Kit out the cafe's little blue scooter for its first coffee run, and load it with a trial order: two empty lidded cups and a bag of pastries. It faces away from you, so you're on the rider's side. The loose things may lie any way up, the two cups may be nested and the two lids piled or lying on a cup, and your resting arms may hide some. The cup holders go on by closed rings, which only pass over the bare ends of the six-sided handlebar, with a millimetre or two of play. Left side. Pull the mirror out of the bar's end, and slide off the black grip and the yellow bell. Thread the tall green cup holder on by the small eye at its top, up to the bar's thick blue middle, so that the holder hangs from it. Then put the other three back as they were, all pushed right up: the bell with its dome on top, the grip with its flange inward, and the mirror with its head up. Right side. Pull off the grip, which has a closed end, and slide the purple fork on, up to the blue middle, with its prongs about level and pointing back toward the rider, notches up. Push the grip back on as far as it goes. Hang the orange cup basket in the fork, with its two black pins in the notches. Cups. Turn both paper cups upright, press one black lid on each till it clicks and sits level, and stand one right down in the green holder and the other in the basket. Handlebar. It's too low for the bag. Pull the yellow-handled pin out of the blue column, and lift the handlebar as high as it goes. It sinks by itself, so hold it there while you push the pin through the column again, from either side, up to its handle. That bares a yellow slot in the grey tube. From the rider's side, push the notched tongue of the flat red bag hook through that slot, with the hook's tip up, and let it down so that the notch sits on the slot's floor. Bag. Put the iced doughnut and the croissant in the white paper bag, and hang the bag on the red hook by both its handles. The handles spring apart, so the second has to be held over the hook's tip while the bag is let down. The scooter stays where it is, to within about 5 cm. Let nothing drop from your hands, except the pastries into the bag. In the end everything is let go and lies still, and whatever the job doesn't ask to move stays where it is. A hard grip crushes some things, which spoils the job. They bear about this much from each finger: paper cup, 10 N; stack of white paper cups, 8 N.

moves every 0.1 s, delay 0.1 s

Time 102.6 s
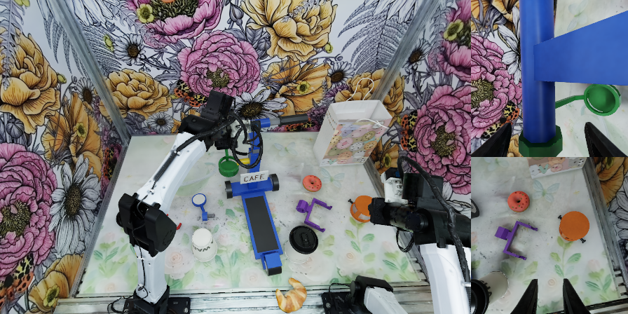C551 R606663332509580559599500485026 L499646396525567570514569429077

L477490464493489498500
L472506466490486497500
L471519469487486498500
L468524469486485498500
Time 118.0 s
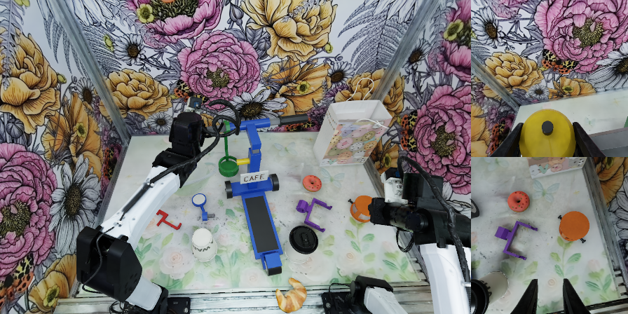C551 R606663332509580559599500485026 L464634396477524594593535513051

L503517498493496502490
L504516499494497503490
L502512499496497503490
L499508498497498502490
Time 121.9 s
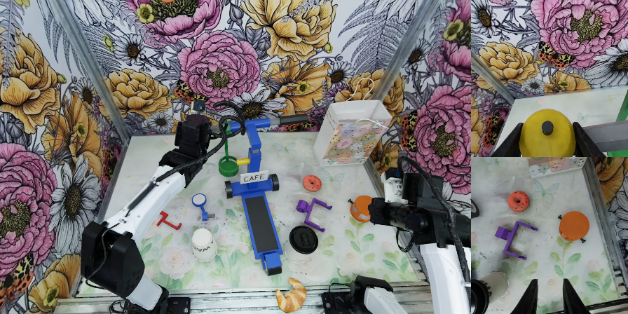C551 R606663332509580559599500485026 L466640395476528593594531515051

L502507500501502485490
L505506500501503482490
L510504501501505481490
L515502501502506480490
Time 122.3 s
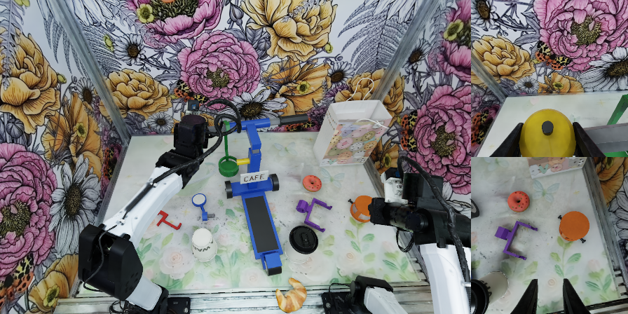C551 R606663332509580559599500485026 L465640395481529594598516515051

L517501502502506483490
L519500502502506486490
L522499502502506488490
L523498502502506491490
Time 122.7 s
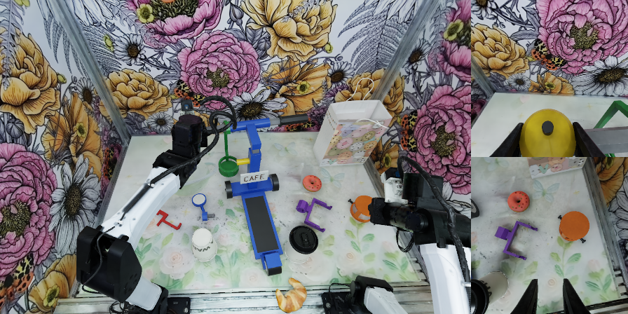C551 R606663332509580559599500485026 L466641395484530594599503515051

L525498502502507493490
L526497503502507495490
L526497503502507496490
L524497502501507497490
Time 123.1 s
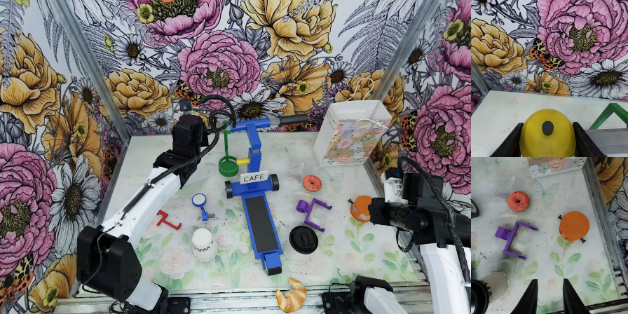C551 R606663332509580559599500485026 L467641396486530594599499515051

L522497502501506498490
L521497502501506498490
L521497502501506498490
L521497502501506498490
L521497502501506498490
L521497502501506498490
L530497503501507497490
L541497504501508496490
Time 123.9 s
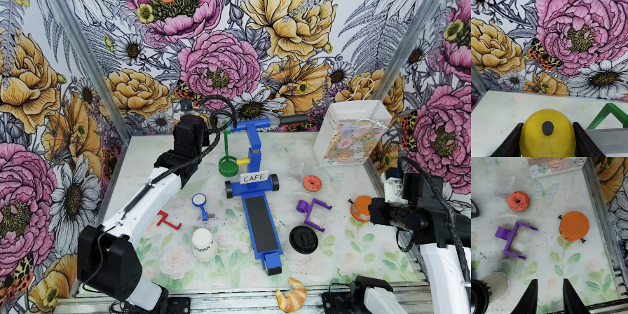C551 R606663332509580559599500485026 L468641396486530594599498515051

L550497505501507496490
L553497506501506496490
L554497506501506497490
L553497505501506497490
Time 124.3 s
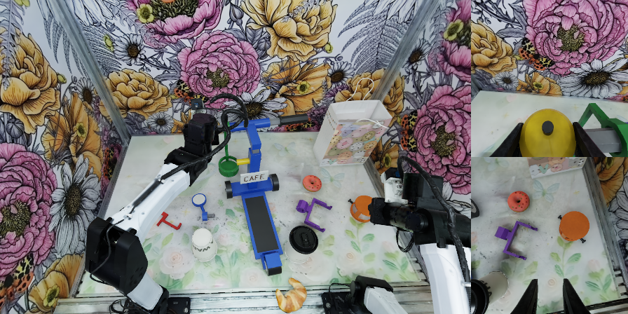C551 R606663332509580559599500485026 L478641398488530595599498513051

L542497503501505497490
L539497503501505497490
L537497502501505497490
L538497503501505497490
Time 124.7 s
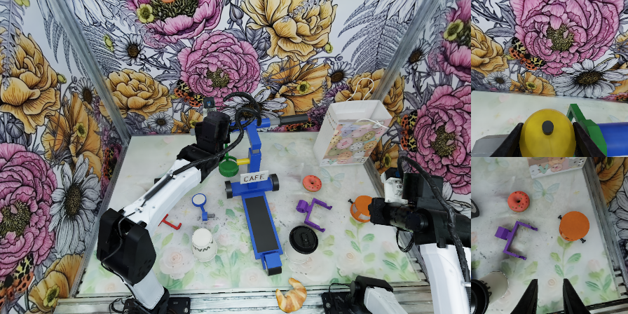C551 R606663332509580559599500485026 L485641399489531595599497513051

L536497502501505497490
L530497501502505497490
L528497501502505497490
L529497501502505497490
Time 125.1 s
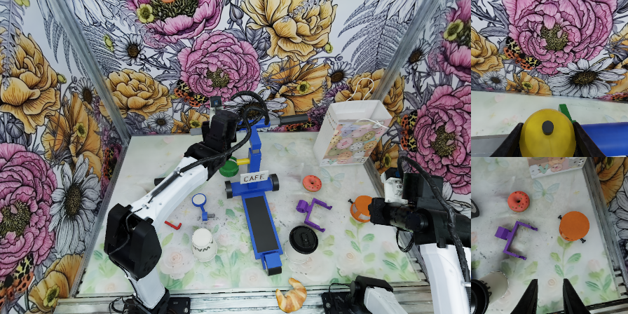C551 R606663332509580559599500485026 L489641400489531594599497513051

L531497501502505497490
L532497501502505497490
L531497501502506497490
L529497501501506497490
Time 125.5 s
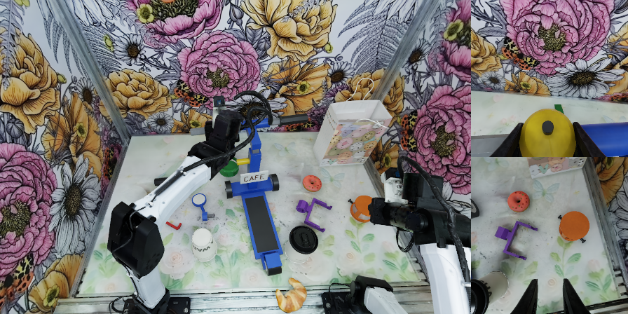C551 R606663332509580559599500485026 L491641400488531594599497513051

L527497500501506497490
L526497500502506497490
L525497500502506496490
L525497500502506496490
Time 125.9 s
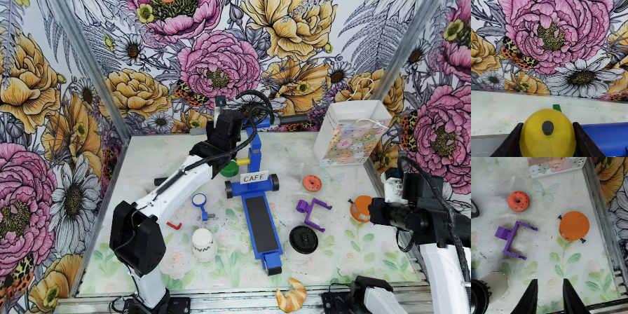C551 R606663332509580559599500485026 L492641400488531594599497513051

L525497500502506497490
L525497500502506496490
L525497500502507496490
L525497500502507496490
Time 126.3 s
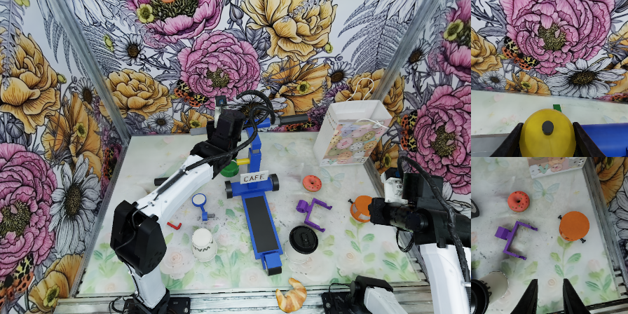C551 R606663332509580559599500485026 L492641400487531594599498515051

L525497500502507496490
L518498500502505497490
L511498500501504498490
L512498500501504498534
L512498500501504498534
L510496501502503498524
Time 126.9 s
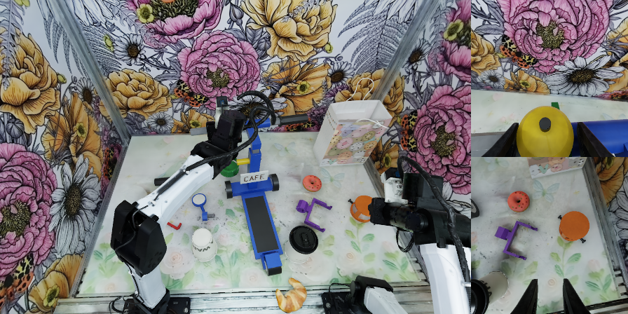C551 R606663332509580559599500485026 L495643399491534594599498510083

L500491505504499498500
L496488507505497498500
L495489506505497498500
L497489506505498498500
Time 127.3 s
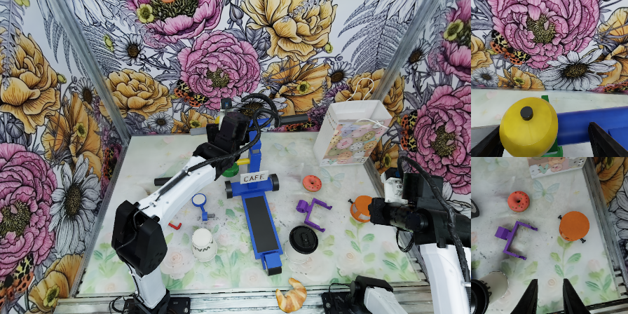C551 R606663332509580559599500485026 L496643399493535594600498509084

L493486496504496499500
L489484485503495500500
L488481471501494498500
L485477459500493497500
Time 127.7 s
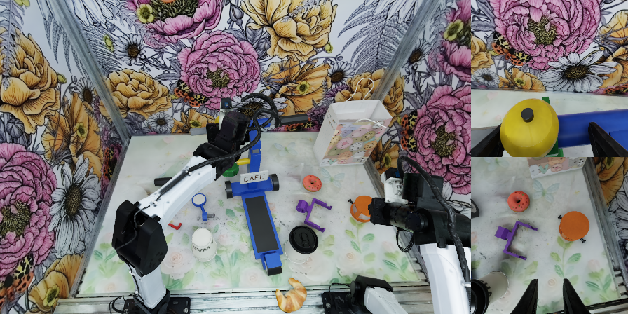C551 R606663332509580559599500485026 L496643398491534593599499511084

L486474458500494496500
L472476465496490492500
L458483474491487488500
L449489480488483486495
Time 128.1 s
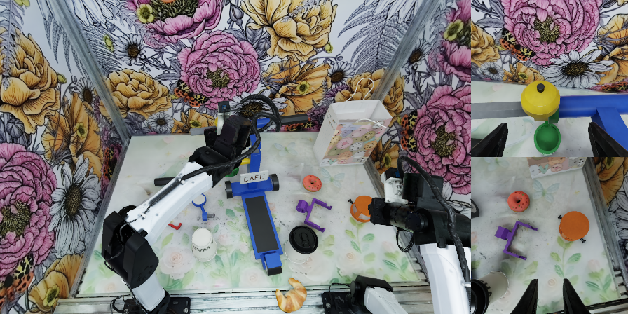C551 R606663332509580559599500485026 L494639388489539591599494515084

L442487483487481483500
L442491484488480483500
L444496484487480483500
L448506485487480484500
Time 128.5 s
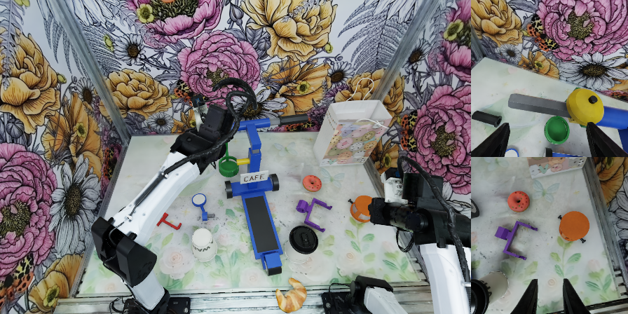C551 R606663332509580559599500485026 L477636386479551583591480536080

L450511487486480484500
L453517489486480484500
L455519491486480484500
L458521491486480485494
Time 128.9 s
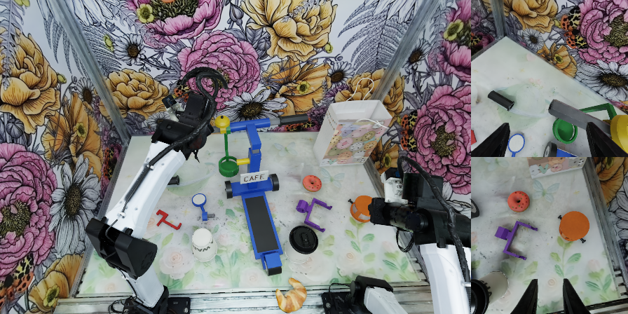C551 R606663332509580559599500485026 L462640385472564571578472556080

L460521491487480485494
L463525492487480485500
L464527492487480484500
L467530493487480484500
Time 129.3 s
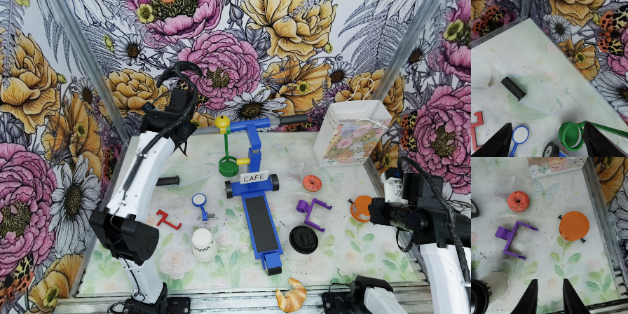C551 R606663332509580559599500485026 L450648385469577556560470574075

L469532494487481484500
L480522493490486489500
L483523493491487489500
L484525494491487488500
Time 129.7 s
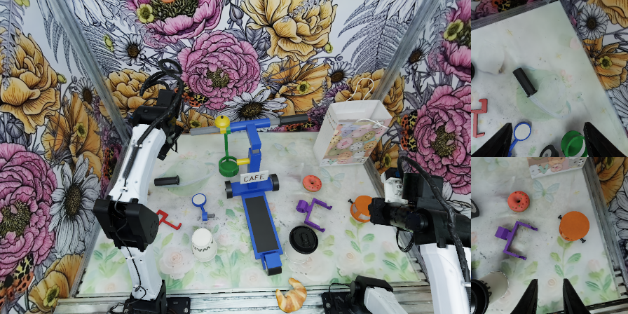C551 R606663332509580559599500485026 L443658386472586542543472586075

L485521494492488490500
L483527496490487490495
L486530497490487489495
L487527496491489489500
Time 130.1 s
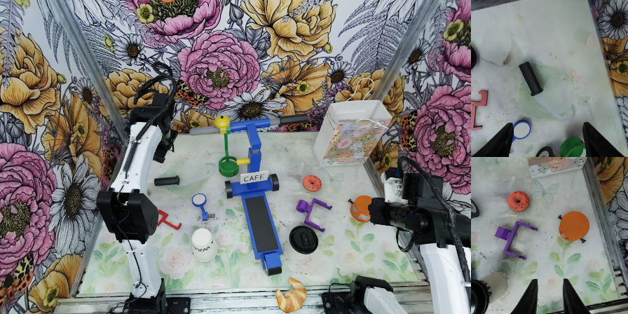C551 R606663332509580559599500485026 L439668387477592532529476592070

L487531495490488489500
L489533495489489489500
L492534495489489489500
L494537494488490489500
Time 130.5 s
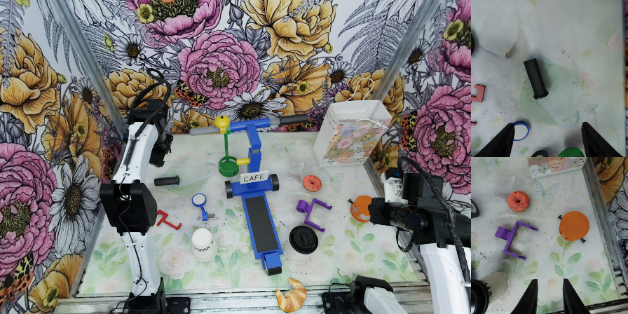C551 R606663332509580559599500485026 L435680388485597520516482597070

L495536494489490488500
L496535493490490489500
L497526493492492491500
L498524492492493493500
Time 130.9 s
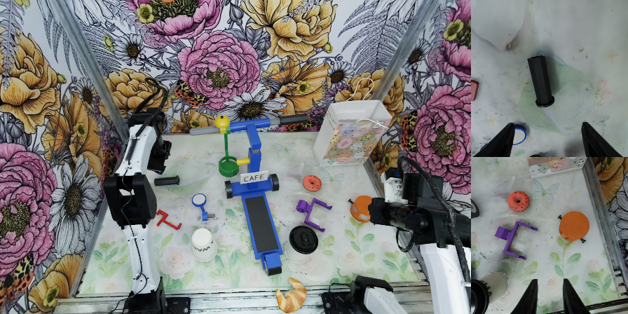C551 R606663332509580559599500485026 L434691389494599511507489599070

L499521492492494493500
L499522491492495494500
L498520491492495495500
L498516491493496496500
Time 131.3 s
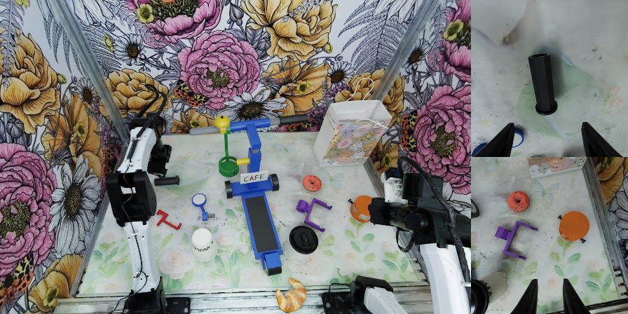C551 R606663332509580559599500485026 L434698389500600507502493600070

L498512490494496496500
L497510490494496497500
L497510490494496497500
L497511490494496497500
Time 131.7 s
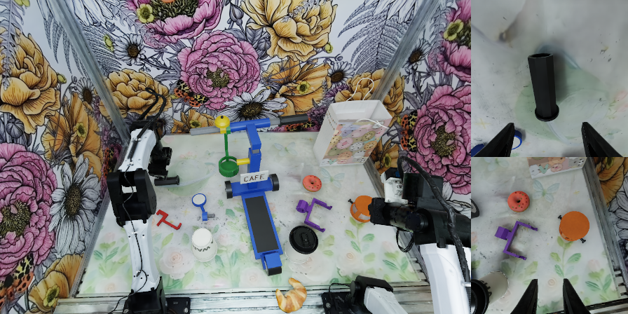C551 R606663332509580559599500485026 L434701389503600505500495600070

L497512490494497498500
L497508490494497498500
L497505489494497499500
L497503489495498499500
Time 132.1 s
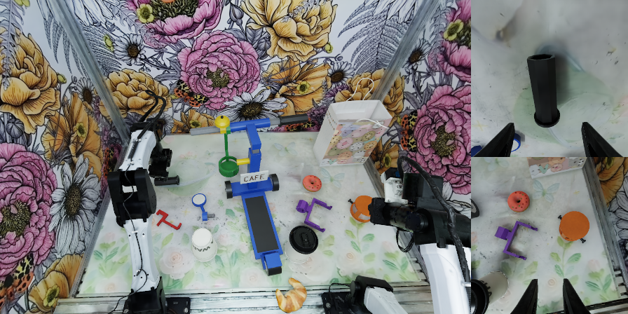C551 R606663332509580559599500485026 L435704389505600503499497600070

L496500489496498500500
L496499490496498500500
L496499489496498500500
L496498489496498500500
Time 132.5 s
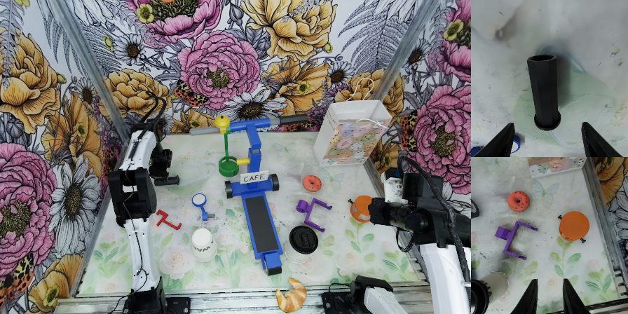C551 R606663332509580559599500485026 L434704389506600502498498600070

L498498491496499500500
L500498493
L500497496
L500498500
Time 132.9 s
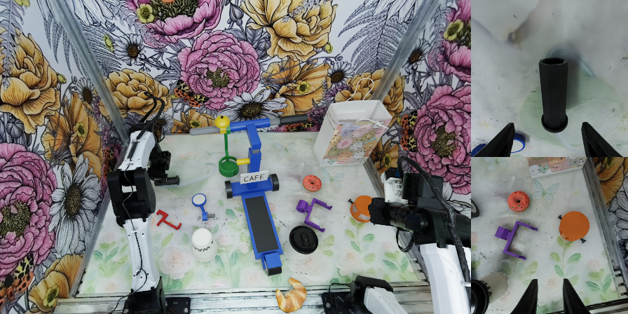C551 R606663332509580559599500485026 L434705386506600498497502600070

L500498501
L500497502
L500497503
L500498503
L500498503
